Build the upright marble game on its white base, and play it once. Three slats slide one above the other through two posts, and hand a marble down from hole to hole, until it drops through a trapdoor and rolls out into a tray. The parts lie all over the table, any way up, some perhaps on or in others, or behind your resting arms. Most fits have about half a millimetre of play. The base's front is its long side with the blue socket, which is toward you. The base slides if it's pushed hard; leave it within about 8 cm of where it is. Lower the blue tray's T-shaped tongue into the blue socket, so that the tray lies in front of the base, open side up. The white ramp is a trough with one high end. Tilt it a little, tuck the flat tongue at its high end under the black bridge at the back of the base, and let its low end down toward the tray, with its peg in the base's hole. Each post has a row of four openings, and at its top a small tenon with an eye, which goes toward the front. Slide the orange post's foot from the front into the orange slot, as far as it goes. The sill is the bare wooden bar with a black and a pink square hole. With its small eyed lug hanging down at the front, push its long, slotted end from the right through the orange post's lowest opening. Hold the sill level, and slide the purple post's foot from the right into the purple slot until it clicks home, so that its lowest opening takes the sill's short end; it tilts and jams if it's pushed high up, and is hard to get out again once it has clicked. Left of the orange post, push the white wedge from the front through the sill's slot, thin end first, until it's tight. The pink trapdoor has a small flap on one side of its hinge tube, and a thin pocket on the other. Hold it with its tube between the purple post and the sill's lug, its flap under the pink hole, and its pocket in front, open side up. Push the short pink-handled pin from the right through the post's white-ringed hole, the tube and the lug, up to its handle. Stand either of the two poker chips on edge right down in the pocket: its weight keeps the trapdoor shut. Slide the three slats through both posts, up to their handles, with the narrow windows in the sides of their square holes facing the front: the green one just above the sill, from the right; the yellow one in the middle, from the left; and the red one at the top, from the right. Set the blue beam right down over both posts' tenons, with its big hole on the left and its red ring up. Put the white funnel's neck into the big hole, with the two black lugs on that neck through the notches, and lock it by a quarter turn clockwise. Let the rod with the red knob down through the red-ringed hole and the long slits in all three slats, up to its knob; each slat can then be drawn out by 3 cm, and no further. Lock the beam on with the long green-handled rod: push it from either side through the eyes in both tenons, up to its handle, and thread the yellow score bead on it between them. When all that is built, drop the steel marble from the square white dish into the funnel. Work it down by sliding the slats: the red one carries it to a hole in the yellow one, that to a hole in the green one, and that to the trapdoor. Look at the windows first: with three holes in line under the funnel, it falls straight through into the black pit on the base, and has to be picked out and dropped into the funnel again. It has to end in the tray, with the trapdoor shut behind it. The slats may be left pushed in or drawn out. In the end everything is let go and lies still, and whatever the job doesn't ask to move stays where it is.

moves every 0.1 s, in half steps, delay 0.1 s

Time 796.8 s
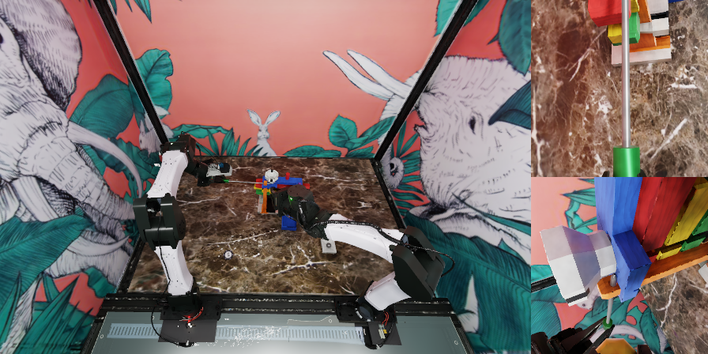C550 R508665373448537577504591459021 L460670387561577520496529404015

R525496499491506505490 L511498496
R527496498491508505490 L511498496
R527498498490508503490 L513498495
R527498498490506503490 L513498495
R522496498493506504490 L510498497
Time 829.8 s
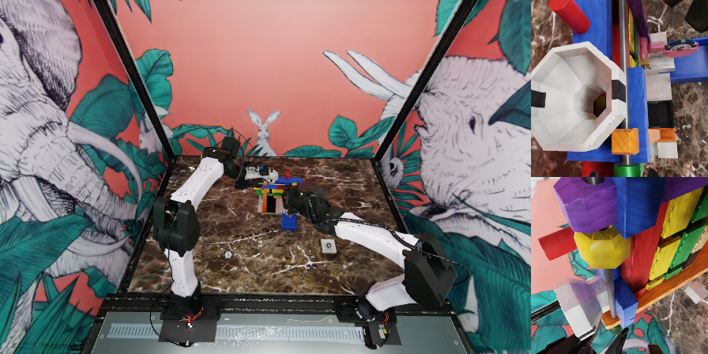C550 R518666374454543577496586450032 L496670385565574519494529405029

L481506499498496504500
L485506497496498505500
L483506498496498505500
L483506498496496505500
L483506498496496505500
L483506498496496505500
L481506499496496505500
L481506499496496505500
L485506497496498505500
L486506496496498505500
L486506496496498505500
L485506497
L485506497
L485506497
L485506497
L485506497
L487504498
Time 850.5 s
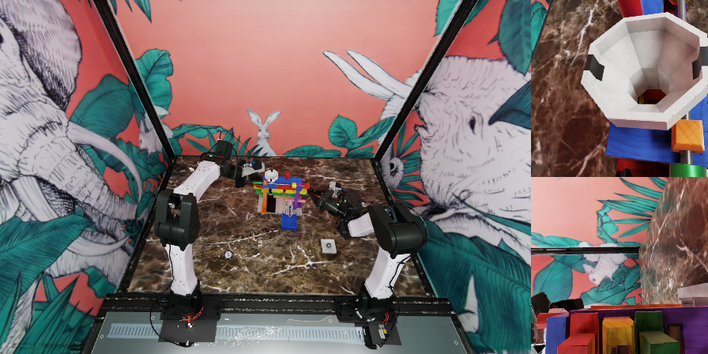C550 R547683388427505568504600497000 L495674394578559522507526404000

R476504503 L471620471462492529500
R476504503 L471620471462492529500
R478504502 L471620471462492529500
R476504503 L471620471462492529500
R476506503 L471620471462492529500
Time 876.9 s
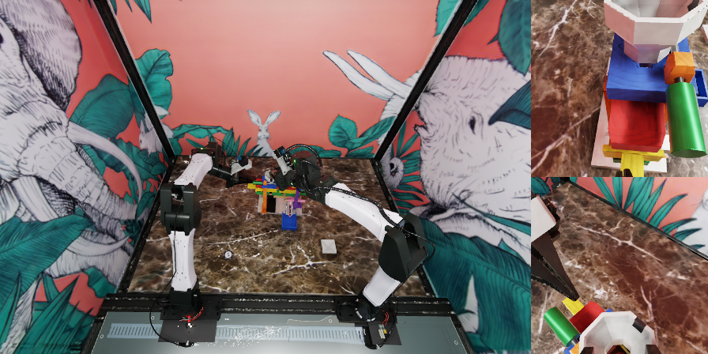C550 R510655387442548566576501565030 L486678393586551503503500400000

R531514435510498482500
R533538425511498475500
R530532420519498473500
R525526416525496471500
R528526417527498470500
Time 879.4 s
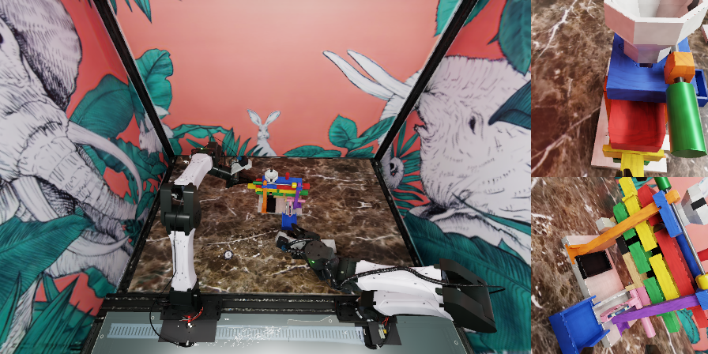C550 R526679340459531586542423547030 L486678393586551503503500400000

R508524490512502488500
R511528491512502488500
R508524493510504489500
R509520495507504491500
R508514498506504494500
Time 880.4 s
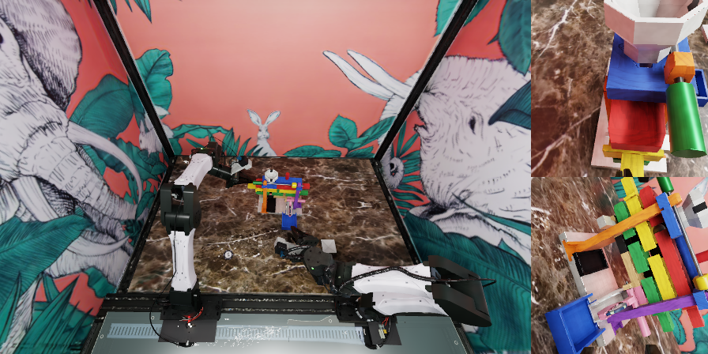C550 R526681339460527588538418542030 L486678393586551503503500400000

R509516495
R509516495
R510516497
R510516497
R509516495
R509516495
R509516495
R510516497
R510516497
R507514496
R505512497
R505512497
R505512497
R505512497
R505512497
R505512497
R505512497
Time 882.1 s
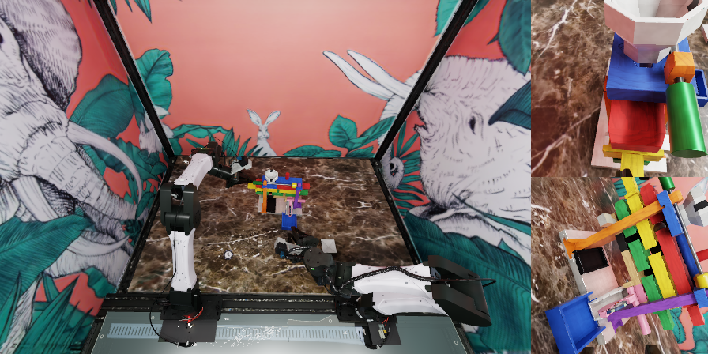C550 R527682339461527588538417542030 L486678393586551503503500400000

R505510497
R504506500
R503502501
hold
hold
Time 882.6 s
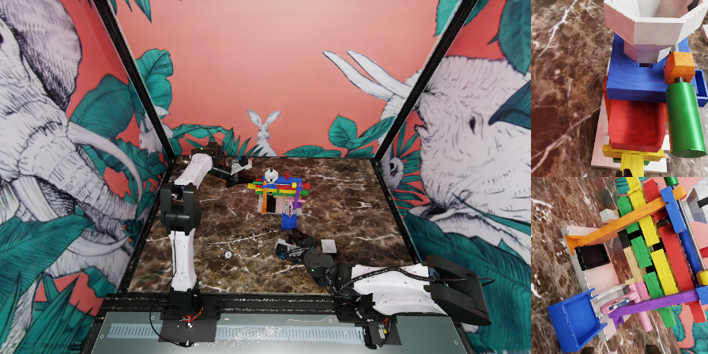C550 R527683339461527588537417542030 L486678393586551503503500400000

L507500500
L512500500
L512500500
L516500500
L522500498501498502500
L521498500
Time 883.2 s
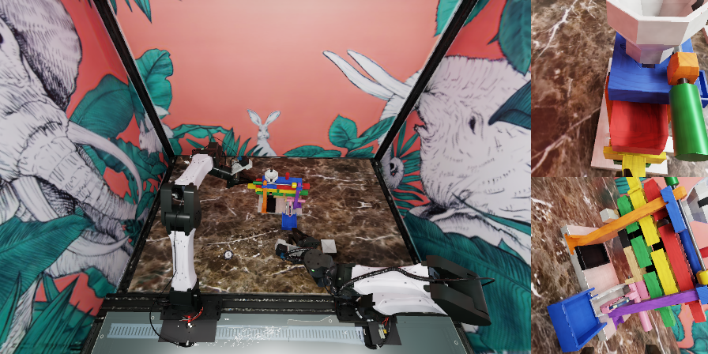C550 R527683339462527588537417541030 L488679393586551502504499400000

L521494500
L518488503
L515488503
L517490502
L517492502
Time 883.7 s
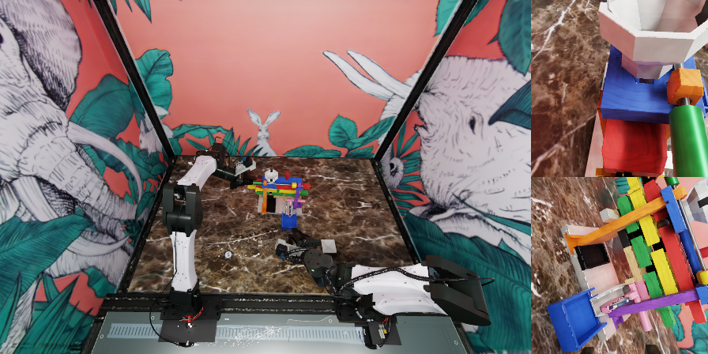C550 R527683339462527588537417541030 L491679392586551502504497400000

L517492502
L520492502
L520492502
L519494501
L519494501
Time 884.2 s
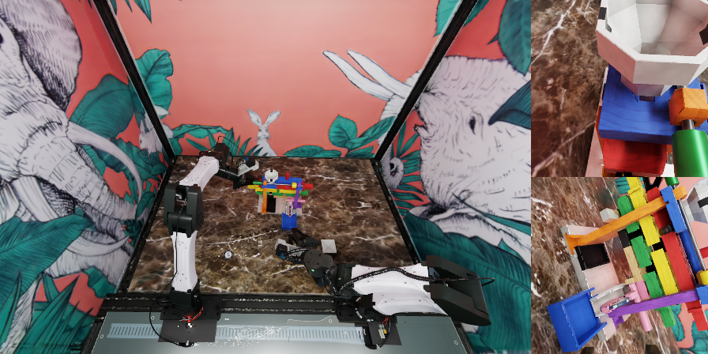C550 R527683339462527588537417541030 L494679392586550502504497400000

L520494502
L518492503505498504500
L513492502505498504500
L506492503505498504500
L502494503505498504500
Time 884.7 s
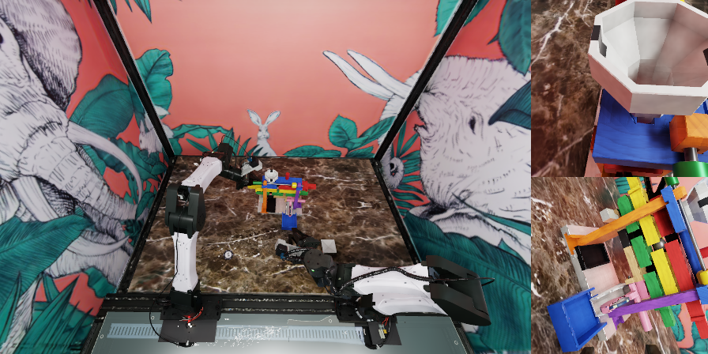C550 R527683339462527588537417541030 L497679392586550502504497400000

L502494503506498503500
L502494503506498503500
L502492503506498503500
L502490503506500503500
L502490503505500504500
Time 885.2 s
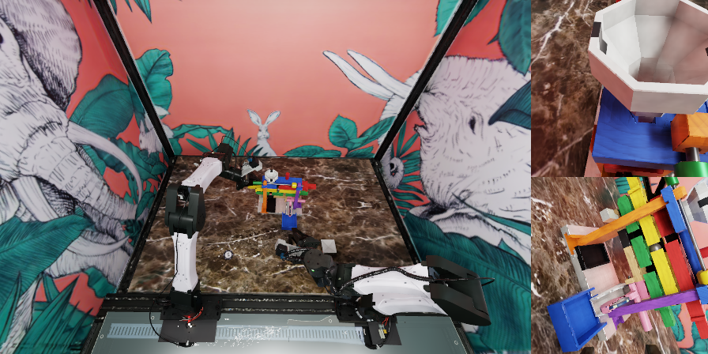C550 R527683339462527588537417541030 L497679392586550502504497400000

L502490503505500504500
L502490503506500503500
L501490506506500503500
L501490506506500503500
L502490503506500503500
L501490506506500503500
L501490506506500503500
L500490504506500503500
L501490506506500503500
L503490505506500503500
L501490506506500503500
L501490506506500503500
L501490506506500503500
L501490506506500503500
L501490506506500503500
L500490504506500503500
L501494502
L503494501
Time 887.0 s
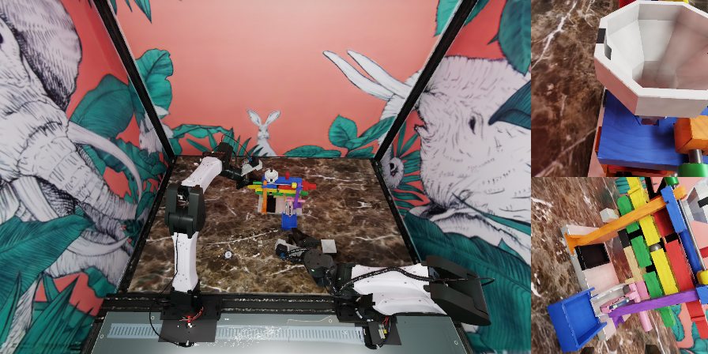C550 R527683339462527588537417541030 L497679392586551503504498400000

L502494499
L502494499
L502494499
L473482502507500500500
L446470504513500502500
L446468504513500502500
L443448506528498500500
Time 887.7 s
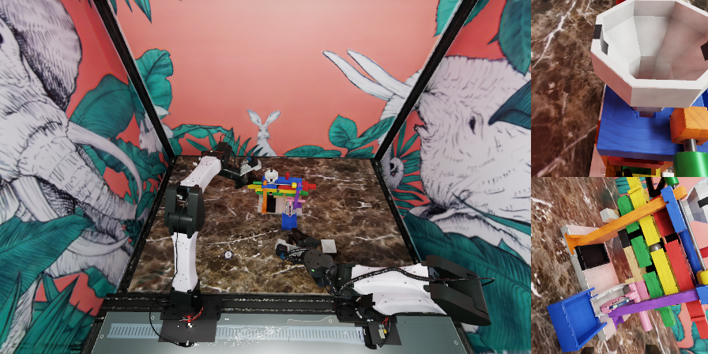C550 R527683339462527588537417541030 L494678393586552504504501400000

L453434502538500498500
L455444499548500499500
L455466499554502501500
L453514500557500502500
L453544507555500503500
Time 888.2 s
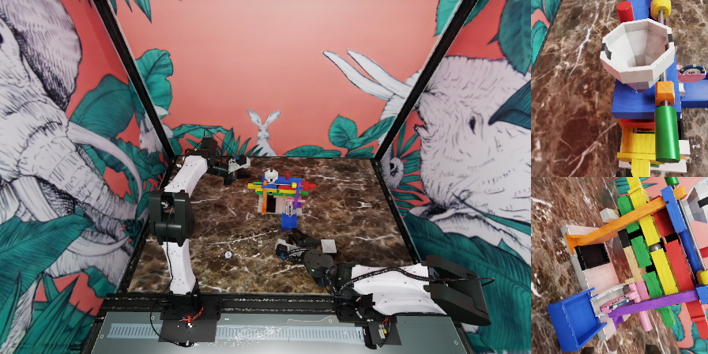C550 R527683339462527588537417541030 L484668392585549517505524403000

L468544512545500501500
L479534519540500502500
L486524520535502500500
L487524513528500500500
L487522513523500500500
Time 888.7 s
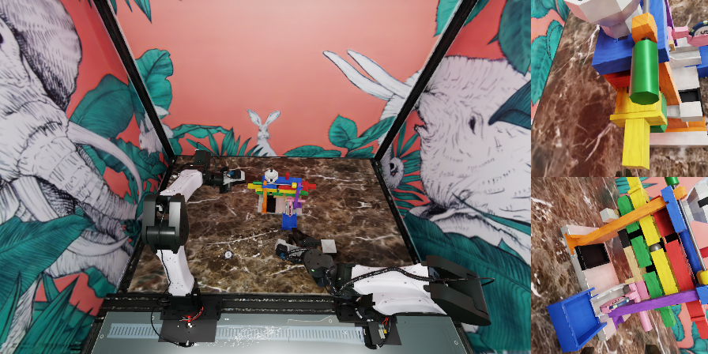C550 R527683339462527588537417541030 L479678392584546527504544410000

L489516509518500499500
L492510507513500499500
L494512506511500498500
L496518500506500499500
L496522500
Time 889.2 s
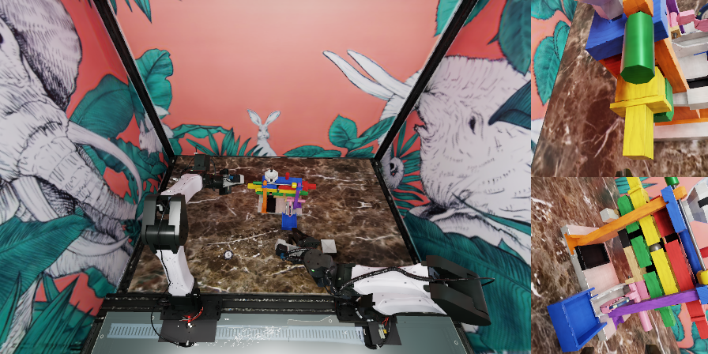C550 R527683339462527588537417541030 L479681392584545530504549413000

L496524500
L496520500
L496520500
L496518500
L496518500
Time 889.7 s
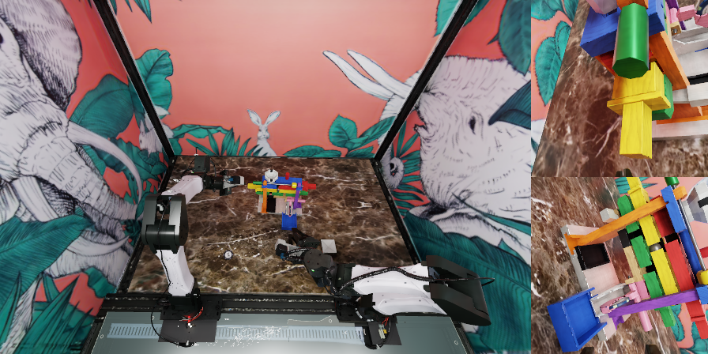C550 R527683339462527588537417541030 L479682393584544530504551414000

L496518498
L496518498
L496518498
L496518498
L496518498
L496518498
L496516498
L496512500
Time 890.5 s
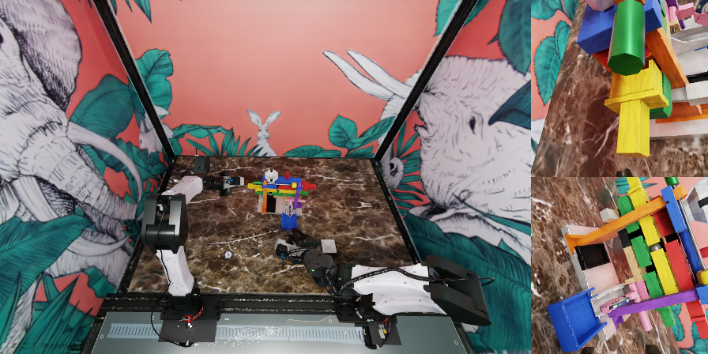C550 R527683339462527588537417541030 L479683392584544531504552414000

L498508501
L500508500
L500508500
L500508500
L500508500
L500508500
L502508499
L500508500
L500508500
L500508500
L500508500
L500508500
L502508499
L502504499
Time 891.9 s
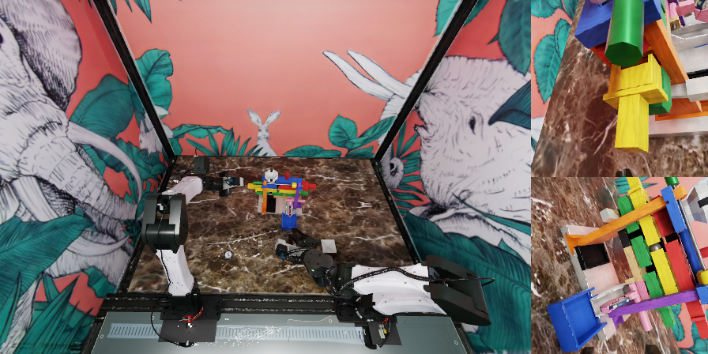C550 R527683339462527588537417541030 L478684393584544531504551414000

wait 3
L506500499
L513502499
L515502498
L518504499
L522502498
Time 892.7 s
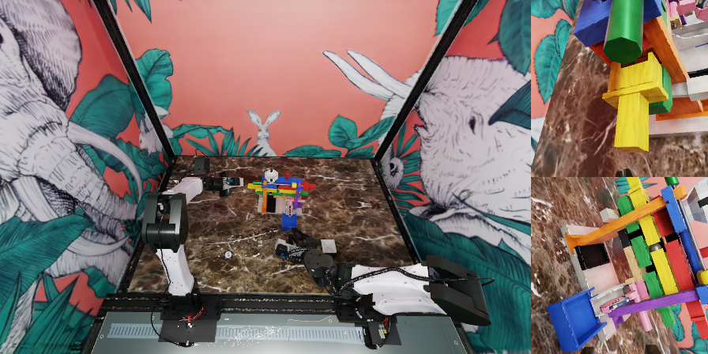C550 R527683339462527588537417541030 L478684393584544531505552415000

L524502497
L522502498
L521502500
L519500501
L520502502
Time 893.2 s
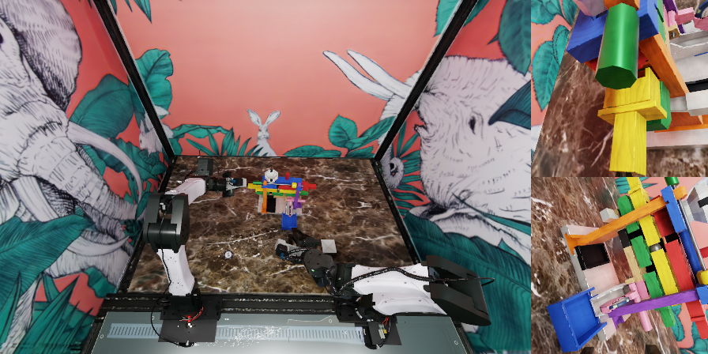C550 R527683339462527588537417541030 L482684392585543530504552414000

L522502501
L520502502499494503500
L520502502499494503500
L520500502499494503500
L519496505500496504500
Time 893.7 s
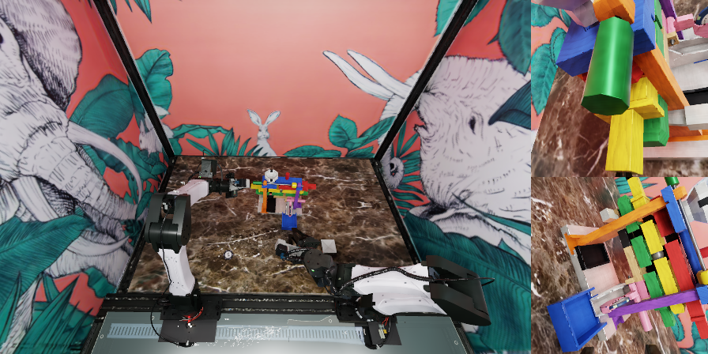C550 R527683339462527588537417541030 L485685392586542529504551414000

L519494505500496504500
L521494504500496504500
L519494505500494504500
L513494506502494503500
L508494505502494503500
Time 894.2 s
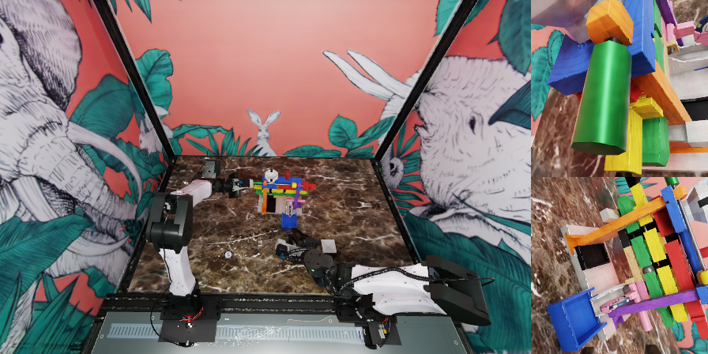C550 R527683339462527588537417541030 L488685392586543529504551414000

L503496505502494503500
L505494504
L504494502
L504494502
L504494502
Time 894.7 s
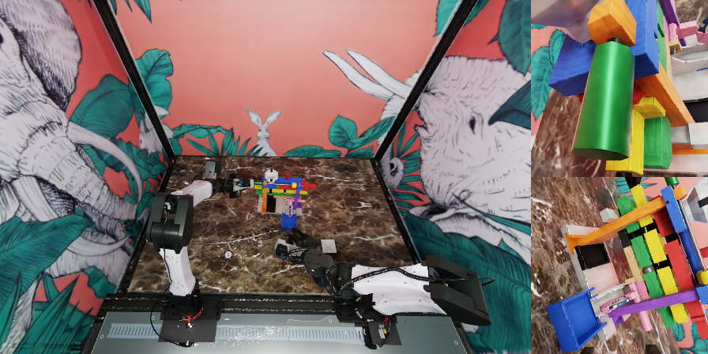C550 R527683339462527588537417541030 L489685392586542530505551414000

L504492502
L504492502
L504492502
L504492502
L504492502
L504492502
L503490501
L503488501
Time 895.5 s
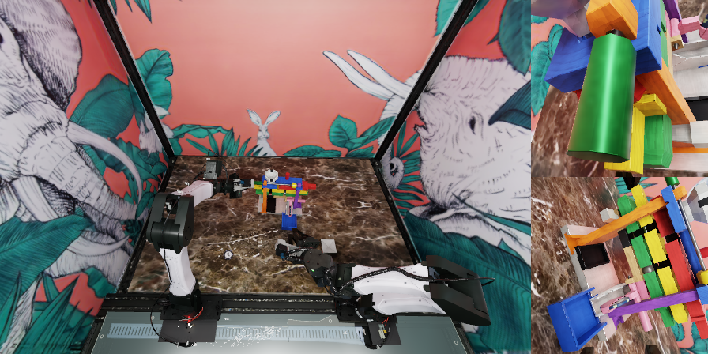C550 R527683339462527588537417541030 L489686392584544531505550414000

L502486499
L503486498
L503486498
L503486498
L503486498
L503486498
L502486499
L502488499
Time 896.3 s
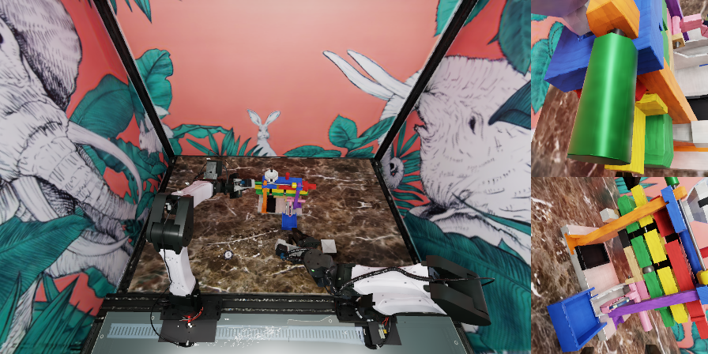C550 R527683339462527588537417541030 L489686392584545532506551414000

L502492499
L502494499
L503494498
L485500497507502500500
L465504495514502501500
L458514495529500502500
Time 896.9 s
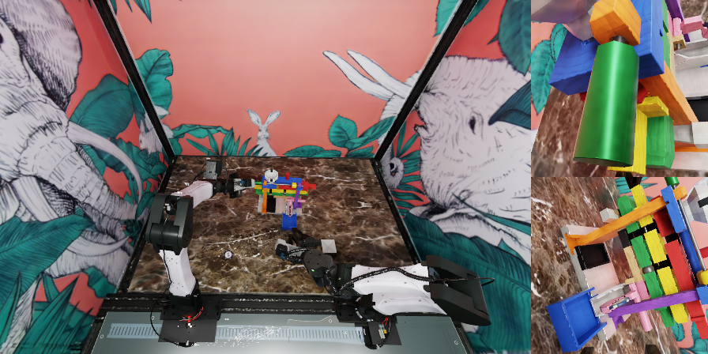C550 R527683339462527588537417541030 L488686392584544532505552414000

L459520497541500503500
L468518500551500505500
L475512508557502506500
L476502514562500507500
L473498518565498508500
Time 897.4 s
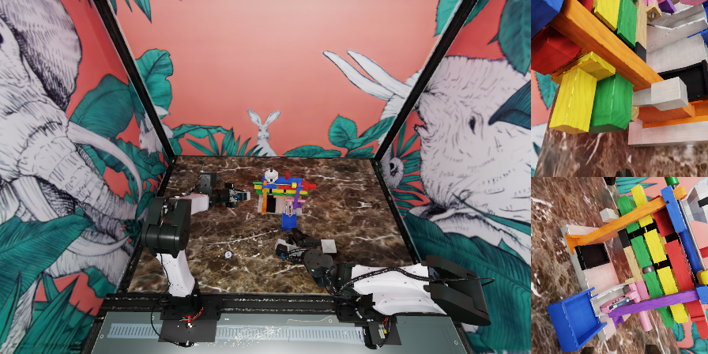C550 R527683339462527588537417541030 L483693388582540540504566425000

L476494519565496508500
L480492521565496508500
L488486523565494508500
L494488525563494509500
L502490522560492511500
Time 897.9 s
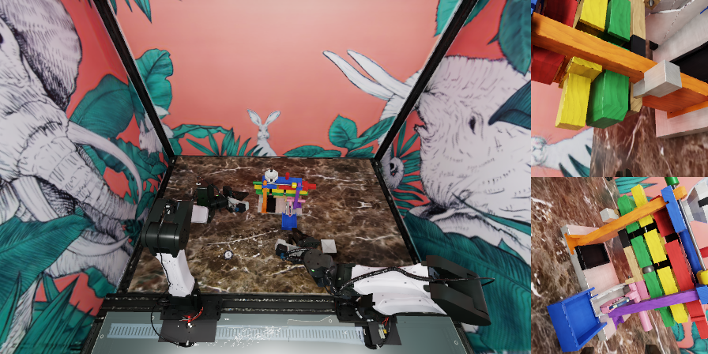C550 R527683339462527588537417541030 L482692388582526552502588453000

L508484521557492510500
L513488518546492508500
L510494517535492508500
L507506517524492505500
L506512515517492506500
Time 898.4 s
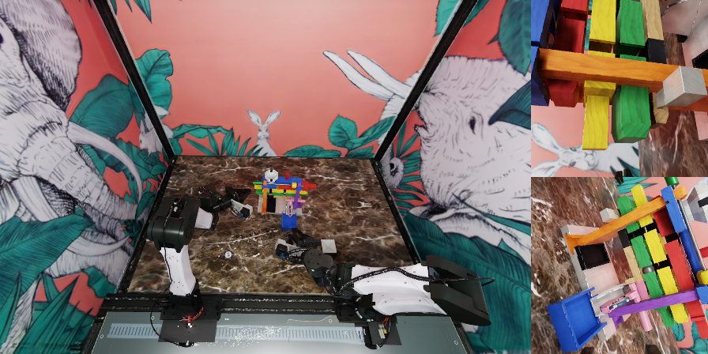C550 R527683339462527588537417541030 L486688389580512559499598481000

L504518514512494505500
L498520513508494505500
L494522513505494504500
L491522512502494503500
L492524510499494503500
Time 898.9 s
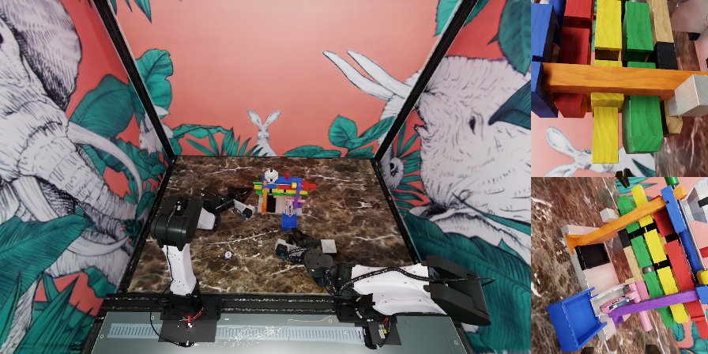C550 R527683339462527588537417541030 L487687390580509560499599487000

L492524510499494503500
L492526510498494504500
L493526509498496504500
L493528509497496502500
L493528509497496502500
L493528509497496502500
L493526509497496502500
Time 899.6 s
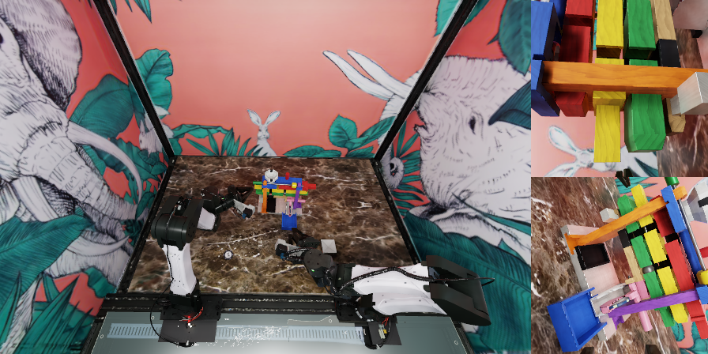C550 R527683339462527588537417541030 L487687390579508560499599488000

L492526507497496502500
L492522507
L492514507
L492514507
L492514507
L494514506
L492514507
L494514506
L494514506
L494514506
L494514506
L494514506
L494514506
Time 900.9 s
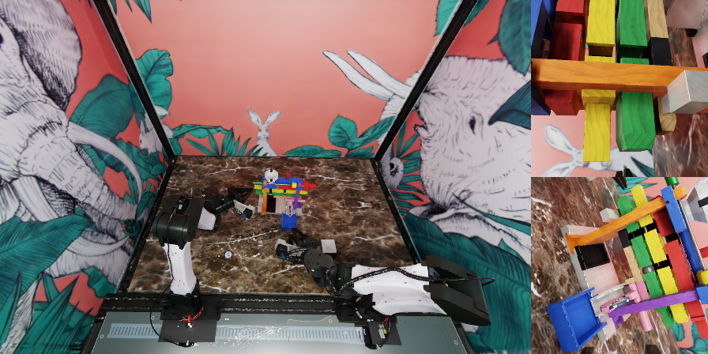C550 R527683339462527588537417541030 L487689390579509561499599487000

L496510505
L496504505
L495500503
L495500503
L502498503
L509498504
L511498503
